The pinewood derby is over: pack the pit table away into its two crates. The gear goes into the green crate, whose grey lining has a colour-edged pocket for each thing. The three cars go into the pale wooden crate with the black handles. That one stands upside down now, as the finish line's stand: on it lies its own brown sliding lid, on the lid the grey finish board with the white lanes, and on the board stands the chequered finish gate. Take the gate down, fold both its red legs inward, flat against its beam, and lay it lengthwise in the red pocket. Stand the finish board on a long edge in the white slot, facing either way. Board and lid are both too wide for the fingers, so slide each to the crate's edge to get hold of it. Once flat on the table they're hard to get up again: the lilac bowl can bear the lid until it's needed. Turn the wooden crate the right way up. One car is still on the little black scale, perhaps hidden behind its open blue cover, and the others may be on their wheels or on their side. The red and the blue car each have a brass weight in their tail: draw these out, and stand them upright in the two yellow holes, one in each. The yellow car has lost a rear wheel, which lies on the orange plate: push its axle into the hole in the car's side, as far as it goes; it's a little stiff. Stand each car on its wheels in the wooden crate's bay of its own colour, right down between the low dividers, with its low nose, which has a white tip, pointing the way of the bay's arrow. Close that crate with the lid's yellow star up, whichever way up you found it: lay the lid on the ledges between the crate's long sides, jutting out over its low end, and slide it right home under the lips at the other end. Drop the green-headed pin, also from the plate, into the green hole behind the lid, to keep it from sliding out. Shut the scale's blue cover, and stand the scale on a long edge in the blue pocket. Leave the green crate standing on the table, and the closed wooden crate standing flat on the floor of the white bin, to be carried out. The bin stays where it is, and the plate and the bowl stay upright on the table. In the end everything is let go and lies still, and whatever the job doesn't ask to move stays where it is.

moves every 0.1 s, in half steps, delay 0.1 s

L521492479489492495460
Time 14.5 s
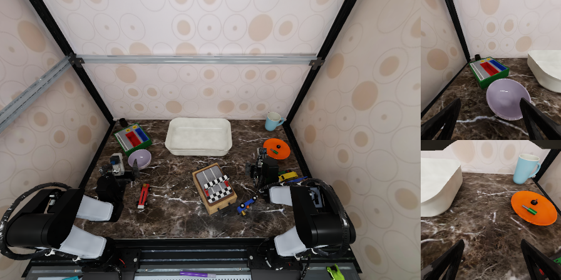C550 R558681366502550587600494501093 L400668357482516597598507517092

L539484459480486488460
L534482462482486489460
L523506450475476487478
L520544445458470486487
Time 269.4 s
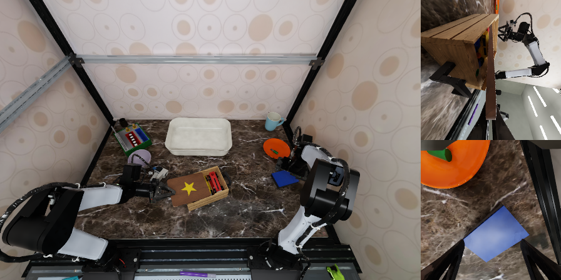C550 R595688354507599515589501454091 L463672320598522499522403507005

R516476501504556493500
R516478501504556493500
R516476501505556491500
R516476501505556491500
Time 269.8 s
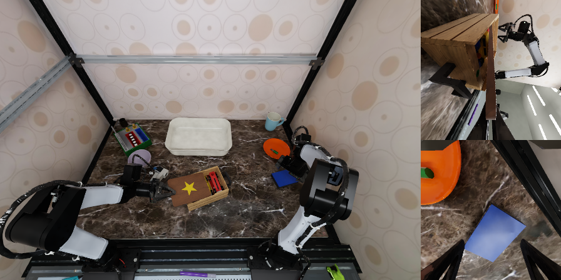C550 R596688353512599512574499433091 L464673320598521499521402507005

R518478501507556491500
R519478499507556490500
R519478499507556490500
R519478499508554488500
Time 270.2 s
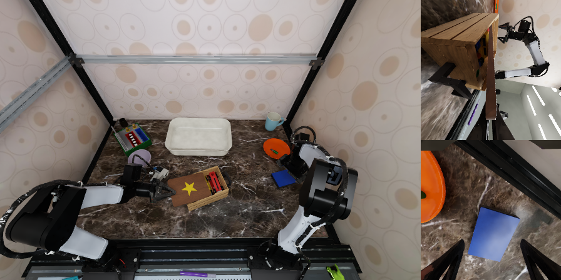C550 R598687352518598509551499414091 L464673320598521498521402507005

R520488502507544490500
R522494502505532491500
R522502504503524490500
R522506504502518492500
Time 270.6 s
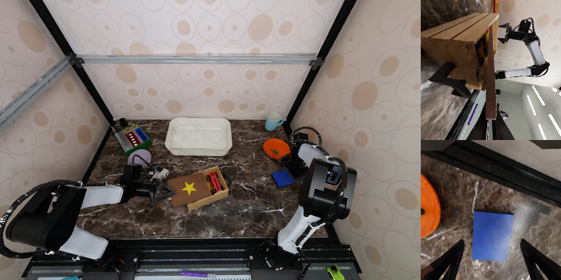C550 R598687352521597508537500407091 L464673320598521498521402507005

R522512504502514492500
R522512504502512492500
R520514502502512492500
R517512499500510494500
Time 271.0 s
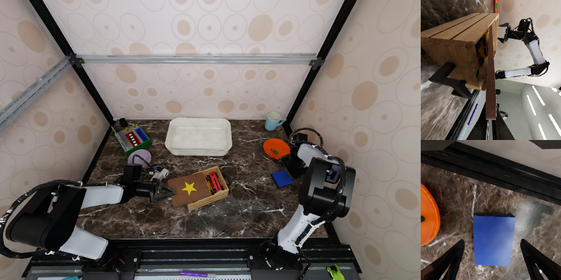C550 R599688353522597508531501405091 L464673320598521498521402507005

R516508496498508493500
R515502498498506493500
R515500498498504493500
R515500498498504493500
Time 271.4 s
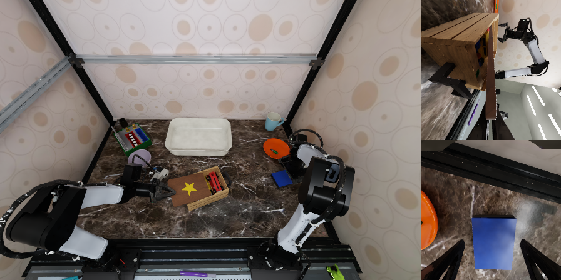C550 R600689353523597508529501404091 L464673320598521498521402507005

R515500498497502495500
R513500499
R510496501
R508494502
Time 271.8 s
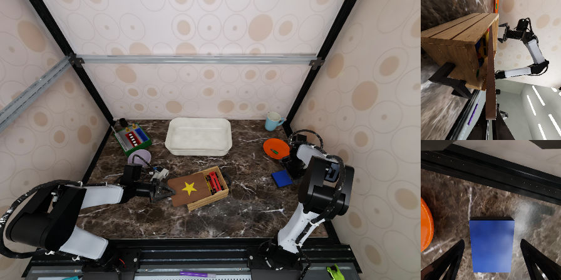C550 R601690352525597506528499404091 L464673320598521498521402507005

R503494503
R501494502
hold
hold
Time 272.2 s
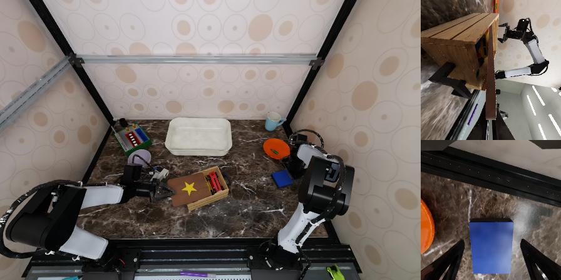C550 R602690353525597506528499404091 L464673320598521498521402507005

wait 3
L499500498498498501496
L499500496498496501496
L499500496498496501518
L501500498499496502518
L501498504504496501514
L499490518510496501500
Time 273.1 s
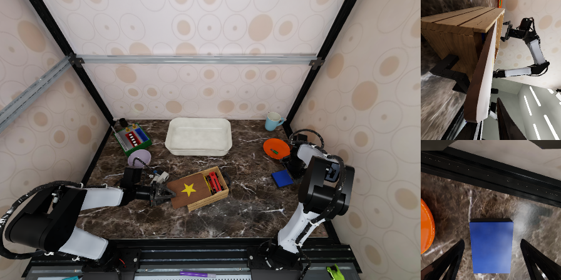C550 R602690353525597506528499404091 L464674317598521497521403513021

L498488520513496499500
L499490518513496499500
R503512503 L497498518513496499500
R505524504 L494508515508496500500
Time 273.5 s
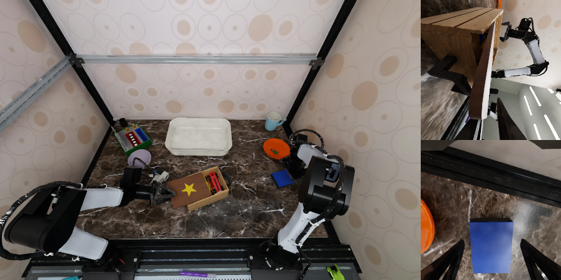C550 R602690352525597506528499404091 L464673318598520498520403511021

R509536505 L493518509
R510548503 L493528504
R504550499 L493536502
R501546496 L492540500
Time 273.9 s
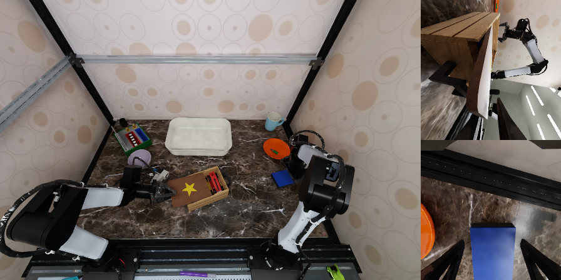C550 R603692353526596507528500404091 L464674319598520499520402508021

R498532499 L492544498501500502509
R499526498 L492544500502500501509
R497524495 L494534498502500501505
R495524495 L494522498
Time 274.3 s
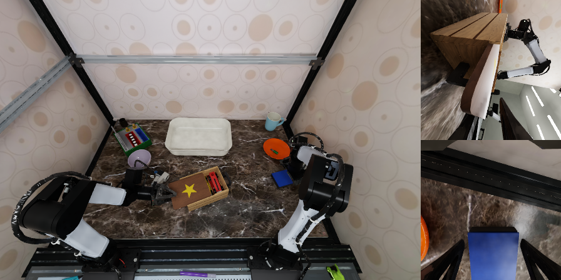C550 R604694354526596508528500404091 L463679319598520499521403509029

R494524492 L480512490
R494524492 L463512483
R494520492 L451510476
R497512497 L451504469498502499500
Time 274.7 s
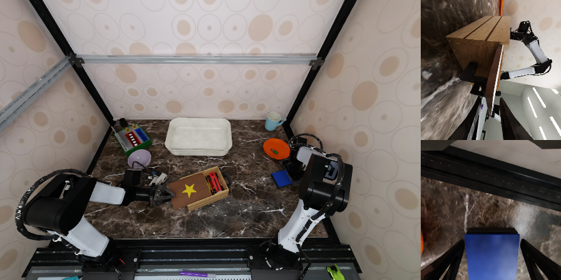C550 R604696353526596507528499404091 L460681319598521501521403508029

R498504501 L472496473490506512540
L493492473481510524540
L506490479474512534528
L506496485471512544508
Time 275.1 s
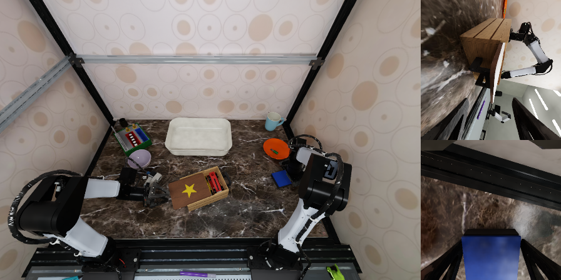C550 R604697353526596507528499404091 L456679319596528499528405509072

L504506485467508549500
L501510484464504552500
L499510483465500557500
L497508489467498557500
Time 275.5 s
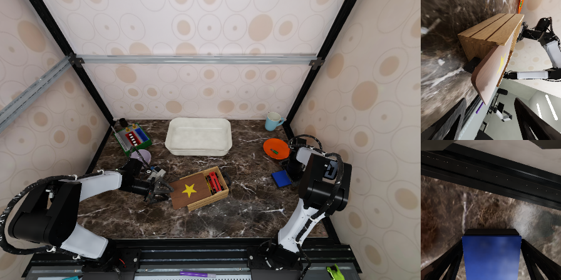C550 R603697353525596507528499404091 L458677320589545492545412514075

L494506492471496558500
L491508493473494559500
L490506493476490562500
L490504493480490563500
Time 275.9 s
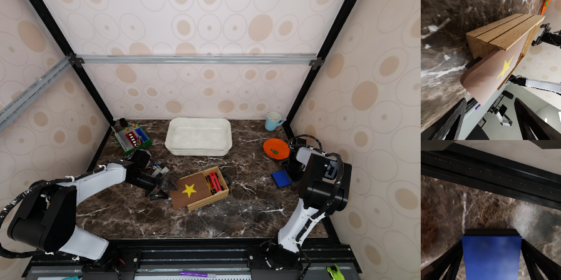C550 R603697353525597507528499404091 L461676321576564488565427521075

L487502494484486562500
L484502498488486563500
L482502499493482562500
L480500503495482563500
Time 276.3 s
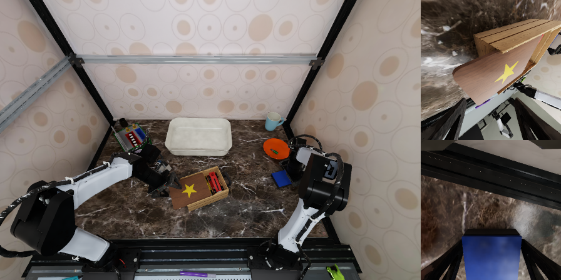C550 R603697353525597507528499404091 L463674322559580488580445525075

L480502505499480562500
L477502506503478563500
L476508506505476562500
L475508507510474561500
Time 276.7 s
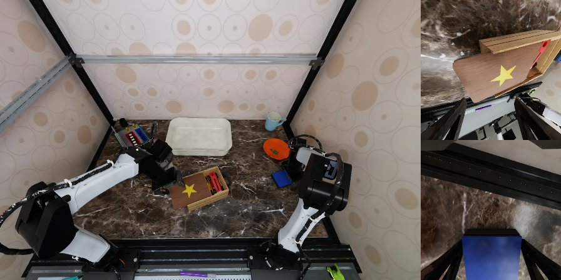C550 R603697353525597507528499404091 L465671323539592495589463528075

L471520506508478552500
L469530506505482541500
L467536507501486532500
L471536506501488527500
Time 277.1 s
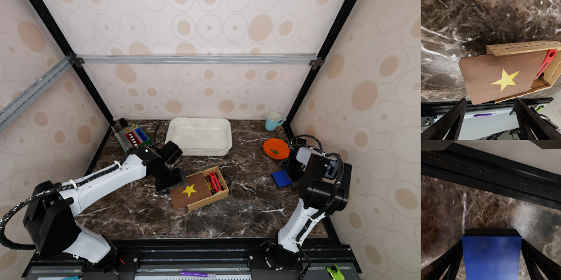C550 R603697353525597507528499404091 L465671324523597502591478534075

L477536502501492525500
L479538500502494523500
L480538498500494521500
L476536497498496520500
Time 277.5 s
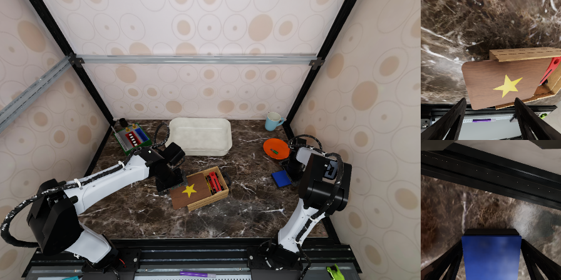C550 R603697353525597507528499404091 L465673325519598505591481536075

L476530495497496518500
L476526495497498518500
L477526493495498517500
L477526493495498517500
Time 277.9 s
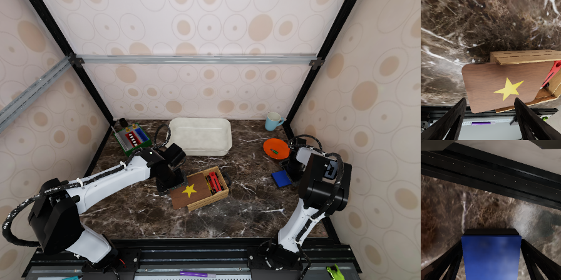C550 R603697353525597507528499404091 L465674326518598506591481537075

L477526493495498517500
L479520492496500515500
L483512493497500510500
L489504495498500506500
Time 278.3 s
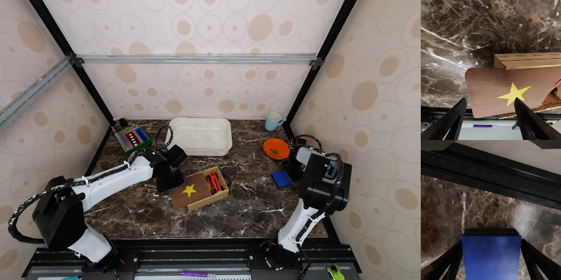C550 R603697353525597507528499404091 L464677326513599506592486537075

L493502494
L497500497
hold
hold
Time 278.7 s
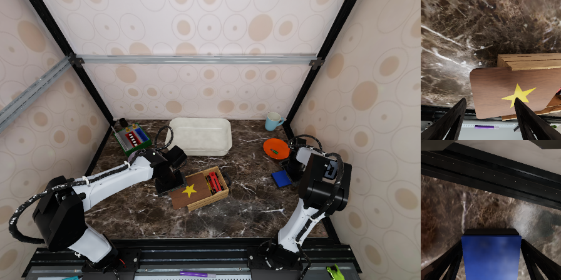C550 R603697353525597507528499404091 L462677325511599505592488537075

hold
R500500500502500499472 L502506499
R500500500502500499472 L504514499
R500498500502500499486 L506520500499502498500
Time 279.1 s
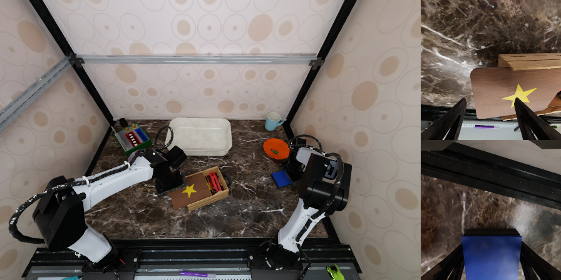C550 R603697353525597507528499404077 L462678325510599504592489537075

R502498501501500498489 L511522505
R502500501500500500489 L510516507
R502498501501500498489 L512508508
R491470502502498501490 L522502510
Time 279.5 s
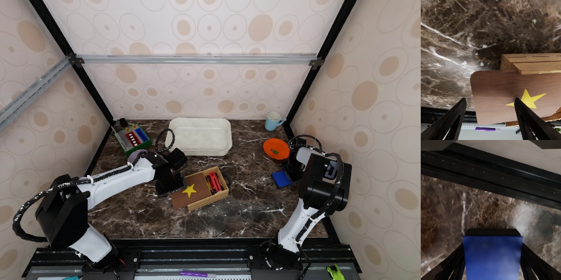C550 R603697353525597507528499404076 L462681324509600503592490537075

R480442505503494503490 L531502515
R474424505503494503490 L537500517
R450416515510486507490 L544500521
R431416530518480511490 L544500521
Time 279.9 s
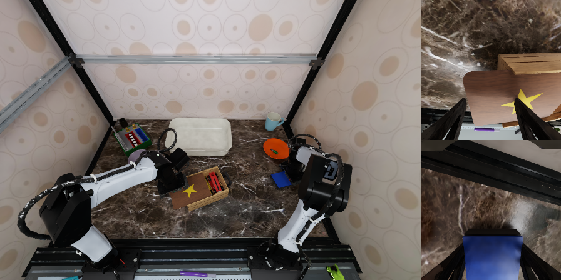C550 R601694351523597504530497405076 L464681325510599503592490537075

R420426531519476514490 L544500521
R413438529518474516490 L540500520503500497460
R409444526518474518490 L537502517503498497460
R410446522518474518490 L533504516501498496470
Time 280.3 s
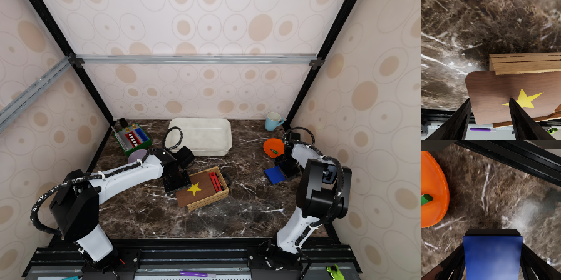C550 R589687355516598513540505409076 L469680327510599504593490537048

R409446522518474518490 L535504516501498496491
R409446522518472518490 L537504517501500498494
R409446522518472518490 L541504518
R407446521519472520490 L543504518
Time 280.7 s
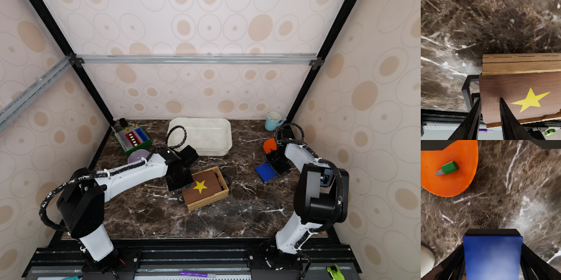C550 R576683357507598519551513415076 L472680328509600503592490537029

R407444521519472520490 L543504518
R409442522519474520490 L543502518
R406440523521472521490 L537504517502500494500
R404438524521472521490 L527504514502500494500
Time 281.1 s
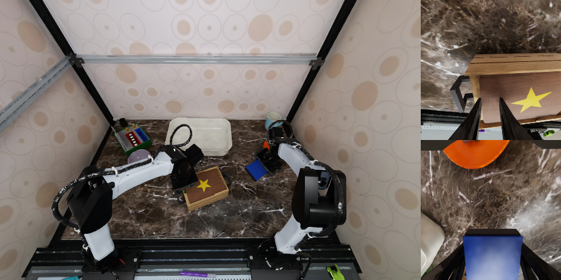C550 R561679359494597524561522424076 L476680330508600503593491537029

R404434529524472519490 L522504510502500494500
R403428533526472520490 L520504510502500494500
R404424539527472522490 L520504510502500492500
R409420543529474523490 L520504510502500492500
